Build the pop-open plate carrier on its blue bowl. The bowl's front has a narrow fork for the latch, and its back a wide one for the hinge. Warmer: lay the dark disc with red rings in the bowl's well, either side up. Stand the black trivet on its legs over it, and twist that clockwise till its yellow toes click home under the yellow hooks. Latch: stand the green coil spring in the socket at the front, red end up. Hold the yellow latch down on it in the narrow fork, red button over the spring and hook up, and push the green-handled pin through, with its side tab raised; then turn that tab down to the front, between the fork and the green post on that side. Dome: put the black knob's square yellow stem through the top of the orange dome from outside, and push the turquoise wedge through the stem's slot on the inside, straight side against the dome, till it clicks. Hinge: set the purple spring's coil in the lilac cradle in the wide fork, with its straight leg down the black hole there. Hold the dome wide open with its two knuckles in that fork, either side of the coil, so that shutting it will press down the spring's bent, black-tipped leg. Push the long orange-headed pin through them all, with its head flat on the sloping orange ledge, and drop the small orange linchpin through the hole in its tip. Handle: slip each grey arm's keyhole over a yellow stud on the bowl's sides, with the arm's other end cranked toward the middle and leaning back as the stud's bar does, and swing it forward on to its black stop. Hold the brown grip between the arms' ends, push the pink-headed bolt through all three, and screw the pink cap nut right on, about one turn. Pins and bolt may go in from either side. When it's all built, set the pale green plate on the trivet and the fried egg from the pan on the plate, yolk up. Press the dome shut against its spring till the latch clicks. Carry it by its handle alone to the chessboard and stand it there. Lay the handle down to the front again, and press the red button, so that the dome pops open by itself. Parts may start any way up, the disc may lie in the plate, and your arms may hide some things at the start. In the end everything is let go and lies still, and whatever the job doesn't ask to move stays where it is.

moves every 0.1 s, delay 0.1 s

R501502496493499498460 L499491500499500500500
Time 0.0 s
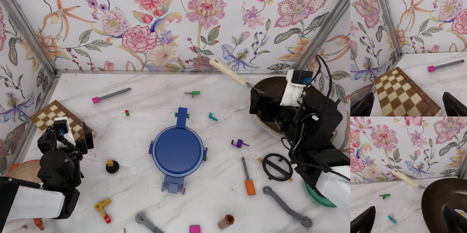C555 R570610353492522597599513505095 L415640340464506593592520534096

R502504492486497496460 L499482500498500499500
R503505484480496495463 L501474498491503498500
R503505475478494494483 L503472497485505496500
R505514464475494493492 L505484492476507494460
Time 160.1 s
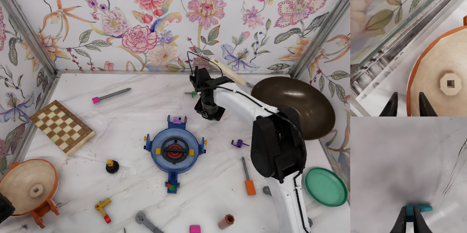C555 R540670374519593533586501449012 L377663282469588536568494573030

L496492502
L505490496499501499500
L513488491498501496500
L514489491498502496500
L513488491498502497500
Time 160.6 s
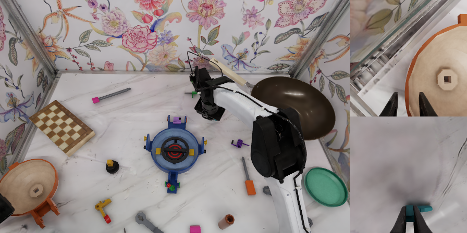C555 R540670374519593533586501449012 L379661281470589535568494573030

L512486491499501497500
L503477493502499501500
L495471496504498506500
L494479498504499505500
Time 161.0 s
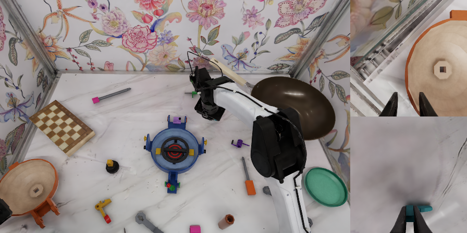C555 R540670374519593533586501449012 L381654278469588535568495574030

L497488500502500502500
L500496501
L500497502
L499497502
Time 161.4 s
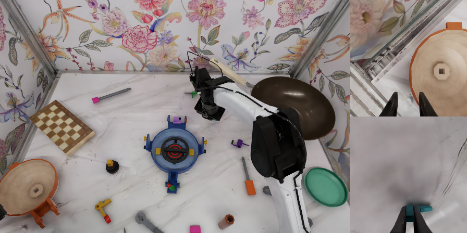C555 R540670374519593533586501449012 L380652277466587536567496574030

L498496502
L499497502
L499498502
hold
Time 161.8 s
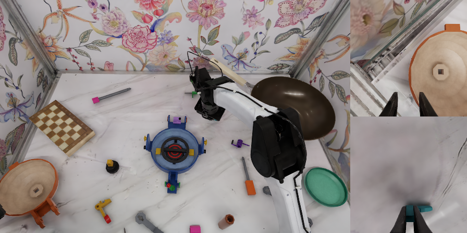C555 R540670374519593533586501449012 L380651278466587537568495574030

hold
hold
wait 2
L496506504504499497500
L493513507507499494500
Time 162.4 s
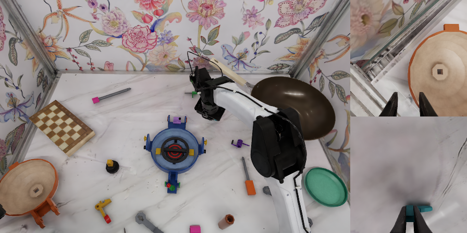C555 R540670374519593533586501449012 L380651278467587537568494573030

L492513507507499494500
L494514509505501497500
L497514510503502499500
L498513509
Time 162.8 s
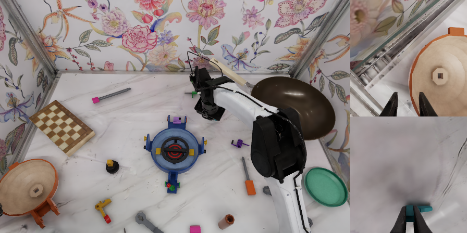C555 R540670374519593533586501449012 L377654279472587540566487574030

L499514507
L499514506
L500512505
L501512504
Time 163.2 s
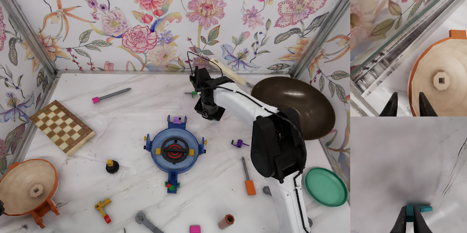C555 R540670374519593533586501449012 L376657281472587542567487573030

L501512504
L501513503
L501513502
L501511501
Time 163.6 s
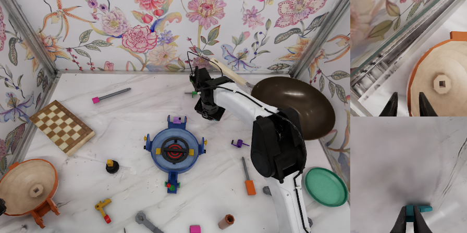C555 R540670374519593533586501449012 L376658283472586542568486572030

L501510501
L502510500
L503510500
L504509499
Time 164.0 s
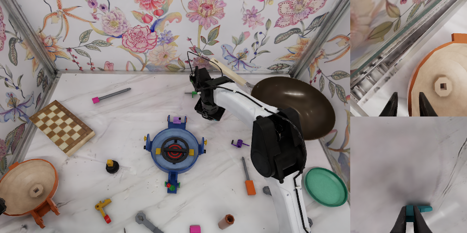C555 R540670374519593533586501449011 L375659283472586543568486572030

L504509499
L504509498500499499469
L504509498499499499469
L504507499499499499488
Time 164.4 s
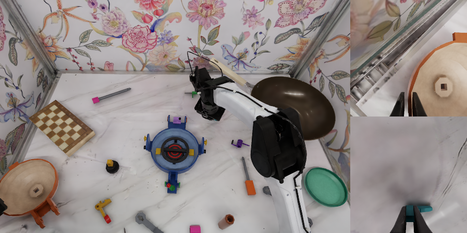C555 R540670374519593533586501449011 L375660283472586542567486573008

hold
hold
hold
hold
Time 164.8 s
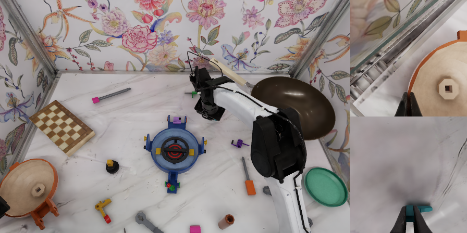C555 R540670374519593533586501449011 L376661283472587542567486573004

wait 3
R499492499501497500490 L500491499
R498483499501495500490 L499482498500502500496
R494476496502489500490 L507471505500508501496
R490470494502483501490 L514461513500515503496
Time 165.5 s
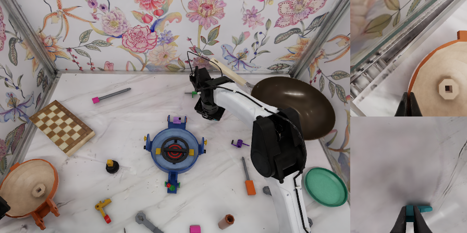C555 R540670374519593533587500451011 L377661282473587541567486573004

R490467493503482502490 L515461516501516504496
R485464491504480503490 L523466518500516502496
R481466490504480503490 L529471519500514500496
R479469488504479503490 L533472520500513500496
